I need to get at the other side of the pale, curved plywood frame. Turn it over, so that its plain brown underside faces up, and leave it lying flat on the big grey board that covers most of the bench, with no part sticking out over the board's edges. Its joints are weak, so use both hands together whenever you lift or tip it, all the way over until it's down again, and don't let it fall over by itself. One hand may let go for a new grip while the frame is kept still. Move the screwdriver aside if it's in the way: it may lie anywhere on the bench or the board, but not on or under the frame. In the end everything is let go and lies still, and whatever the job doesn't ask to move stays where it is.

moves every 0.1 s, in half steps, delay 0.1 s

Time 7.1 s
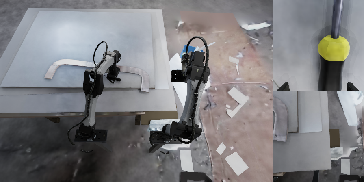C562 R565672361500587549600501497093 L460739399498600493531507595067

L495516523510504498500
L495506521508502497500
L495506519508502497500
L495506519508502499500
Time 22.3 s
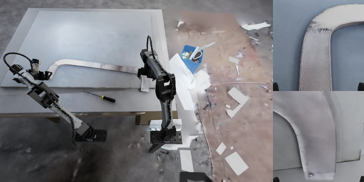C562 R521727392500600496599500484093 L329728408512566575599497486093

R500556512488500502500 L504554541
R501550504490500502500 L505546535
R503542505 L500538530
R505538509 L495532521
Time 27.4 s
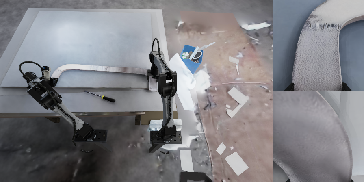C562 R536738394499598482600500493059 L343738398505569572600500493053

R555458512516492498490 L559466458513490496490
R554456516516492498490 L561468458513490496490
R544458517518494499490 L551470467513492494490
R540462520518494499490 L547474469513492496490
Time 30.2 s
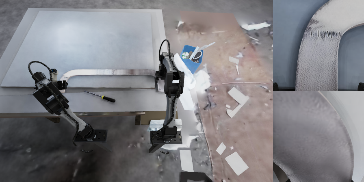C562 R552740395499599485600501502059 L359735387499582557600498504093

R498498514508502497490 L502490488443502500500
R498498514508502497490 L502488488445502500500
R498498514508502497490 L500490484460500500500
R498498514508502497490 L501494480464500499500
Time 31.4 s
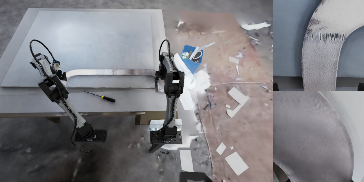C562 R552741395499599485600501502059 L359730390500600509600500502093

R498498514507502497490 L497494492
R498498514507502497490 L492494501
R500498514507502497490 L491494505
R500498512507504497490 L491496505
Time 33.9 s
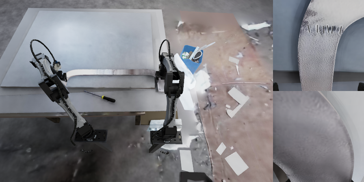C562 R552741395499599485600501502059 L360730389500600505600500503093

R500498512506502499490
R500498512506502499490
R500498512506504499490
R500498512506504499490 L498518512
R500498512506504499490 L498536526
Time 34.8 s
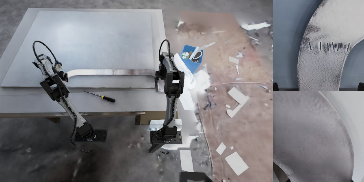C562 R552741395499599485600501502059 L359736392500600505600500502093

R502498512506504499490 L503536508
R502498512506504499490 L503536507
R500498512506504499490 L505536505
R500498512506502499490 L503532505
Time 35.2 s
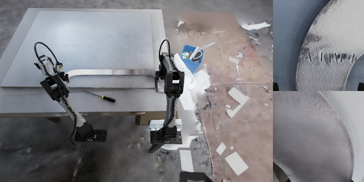C562 R552741395499599485600501502059 L358740393500600506600500502093

R500498512506504499490 L506530503
R500498512506504499490 L506524503
R500498512506504499490 L506518503
R500498512506504499490 L506518503
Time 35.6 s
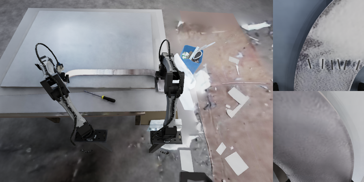C562 R552741395499599485600501502059 L358741393500600506600500502093

R500498512506504499490 L506518503
R502498512506504499490 L506518503
R502498512506504499490 L506518503500500498460
R500498512506504499490 L506518503500500498460
R500498512506502499490 L506518501498500498460
R502498510506502499490 L502514500500500500460
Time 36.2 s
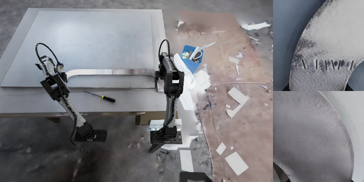C562 R551741395499599486600501502059 L359741394500600507600500502057

R501498510506502499490 L500514500500500500460
R501498510506502499490 L502514498498500500460
R501498510506502499490 L502504498
R502498510504502499490 L502496498
R502498510506502499490 L500496500
R501498510506502499490 L500496500
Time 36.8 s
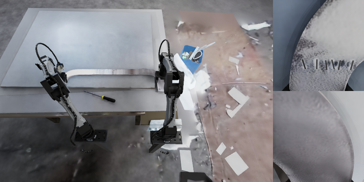C562 R551741395499599486600501502059 L359741394500600506600500501057

R501498510506502499490 L500496500
R501498510506502499490 L500496498
R502498510506502499490 L500496498
R502498510506502499490 L500496498
R502498510506502499490 L500496498
R501498510506502499490 L500496498
R502498510506502499490 L500496498
R502498510506502499490 L500496498
R502498510 L500496498
R501498510 L500496498
R501498510506502499490 L500496498
R502498510506502499490 L500496498
R502498510506502499490
R501498510506502499490
R502498510506502499490
R502498510506502499490
R501498510506502499490
R502498510506502499490
R500478512510502498490 L500478502504500499490
R498456514514502498490 L497458506508500499490
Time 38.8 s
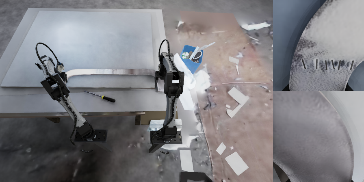C562 R551741395499599486600501502059 L359741394500600506600500501057

R491432517525504498490 L492438513520500499490
R491406519535504497490 L491422521531502498490
R487386520547506495490 L486412526545502497490
R480374527559506497490 L479396533557502496490
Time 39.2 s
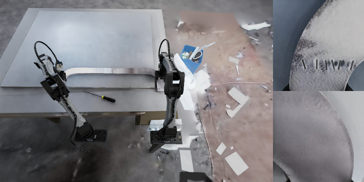C562 R550737395499600491600501502059 L358737396500599511600500501057

R473380532567506498490 L474394537565502497490
R473392534569506500490 L473402543567502498490
R472404536569506500490 L473416545567502498490
R474410541569506500490 L473422547569502496490
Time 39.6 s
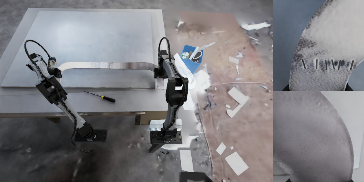C562 R546725395500599516600500501059 L354726398501594534600500499057

R472410542571506498490 L473424547571502496490
R469408544575504499490 L471418546574500495490
R468408542577504499490 L469414546576500495490
R468406542577504501490 L469408544578500495490
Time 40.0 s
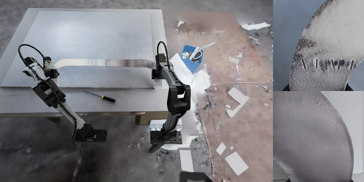C562 R542721395502592539600498499059 L349723401503583555600499497057

R468408540577504501490 L470408540578500495490
R466408537579504502490 L468406540578500495490
R465410533579504502490 L466402537580500496490
R465408531579504502490 L467400534580500496490
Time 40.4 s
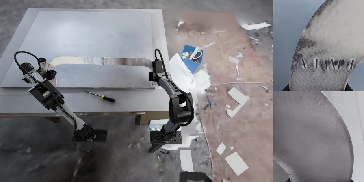C562 R537718395504578562600498497059 L345721405504565576600498496057

R463410529579502502490 L466400527580500496490
R464414523579502502490 L464398523580500496490
R465420517577502501490 L467404519576500495490
R468424511573502501490 L470416514572502494490
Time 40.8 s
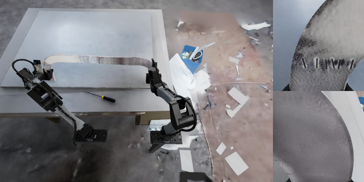C562 R532716396504556582600499496059 L340715407505540592600500495057

R473430508567502498490 L475438508564502491490
R477436505563502497490 L475454502560502491490
R477446505557500498490 L477462495554502492490
R479454503553500498490 L478464487550500493490
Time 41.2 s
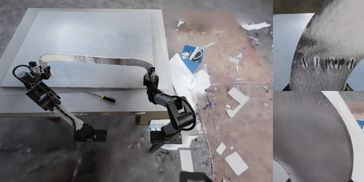C562 R528714396507533594600500493059 L336711410506514599600500494056

R482460499549498499490 L481466479543500494490
R484464498545498499490 L483470475541500494490
R488474498536498499490 L489484476533500495490
R492484499531498498490 L491496478525500494490
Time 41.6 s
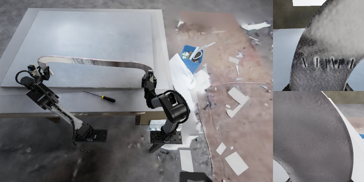C562 R525715395507517598600500493059 L334712410507497600600500493056

R496494501522498499490 L495502481519500495490
R496500501518498501490 L496506485515500496490
R496502501516498500490 L496512487511500496490
R496506501514498500490 L496516487511500496490
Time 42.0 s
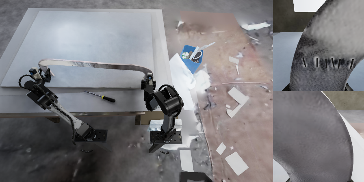C562 R525720395507511599600500493059 L333717409507491599600500493056

R496500501512498502490 L496506489509500495490
R496498501508496503490 L498500490507500497490
R496500501 L498496490
R496500501 L498496490
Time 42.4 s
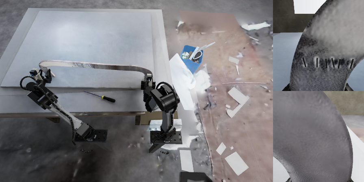C562 R525720395508506600600498492059 L333719409507489599600499493056

R496500501501496504535 L498496490
R496500501501496504535 L498496490
R496500501502496502530 L498496490
R496500501 L498496490
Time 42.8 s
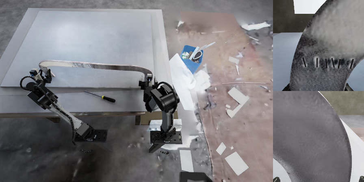C562 R525720395508505600600501492092 L333719409507489599600499493056

R496500501 L499496492
R496502501 L501496494
R496502501 L504498499
R496498487495488493500 L504500501
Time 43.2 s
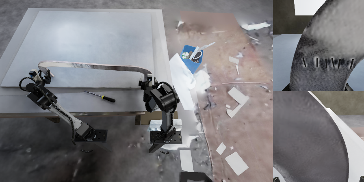C562 R525720395508505600600502492092 L332718408506487599600500494056

R498494473492478489500 L504502501
R500484462488466484500 L504504501
R500470460489458480500 L504504501
R495472465485450478500 L504504501
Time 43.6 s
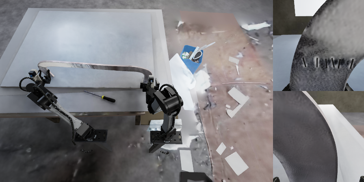C562 R527719391501509600600500499092 L332718408506487599600500494056

R491486466480444473500 L504504503
R488500474476440470500 L504504503
R486510474472438468500 L504504503
R481518479468436467500 L504506501
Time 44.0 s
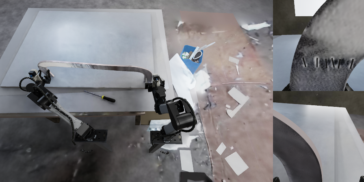C562 R532711388483513598598493518092 L332718408506487599600500494056

R478508485470434469500 L504504503
R473496490474432472500 L504506501
R473496488476432472500 L504504501
R470498485476432474500 L504506503
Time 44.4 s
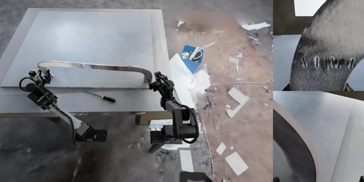C562 R534710389464527589590486541092 L332718408506487599600500494056

R470496483475432476500 L504506501
R468498485475434476500 L504504501
R466504483475434478500 L504504501
R464506481475436480500 L504504501
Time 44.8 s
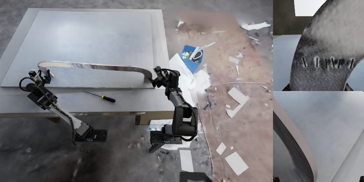C562 R533706392447540575575481564092 L332718408506487599600500494056

R463504476475436480500 L504506503
R461500476476438482500 L504504501
R460498472476438482500 L504504501
R458500470476438484500 L504504501
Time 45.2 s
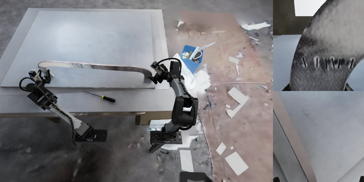C562 R530705395436554555555481582092 L332718408506487599600500494056

R457500465476440486500 L504504503
R460500458479452493500 L504504503
R462498454481456495500 L504504503
R466494457482462497500 L504504503
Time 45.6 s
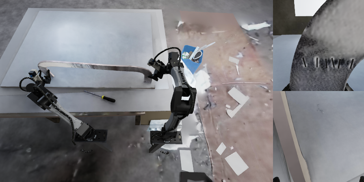C562 R527705397432564536534485593092 L332718408506487599600500494056

R466486469484462498500 L504504503
R468488469486468500500 L504504503
R470490467484468498500
R473490466484468498500
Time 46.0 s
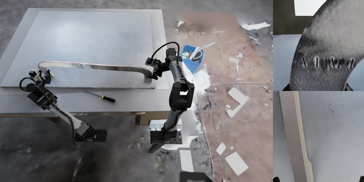C562 R524704397431568523521488597092 L332718408506487599600499494056

R476490470486470498500
R483494467488478500500
R487496464488484500500
R491494468490488502500
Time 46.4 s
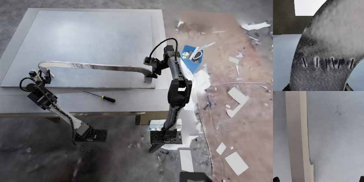C562 R522704397431571515512490599092 L332718408506487599600499494056

R490490474493490503500
R489490478493490505500
R489492478493492505500
R489492478495492505500
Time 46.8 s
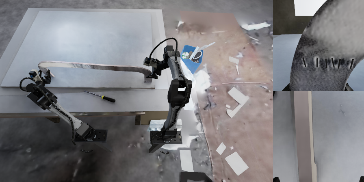C562 R522704396432572513511492599092 L332718408506487599600499494056

R489492480495492505500
R489492480495492505500
R489492480495492505500
R489492480495492505500
R489492480495492505500
R489492480495492505500
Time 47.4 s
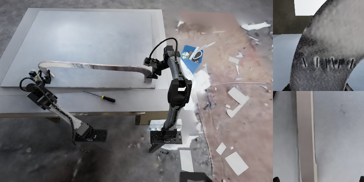C562 R522704395432572512510492599092 L332718408506487599600499494056

R490490486497494506500
R491490491497496506500
R493492495
R492492497
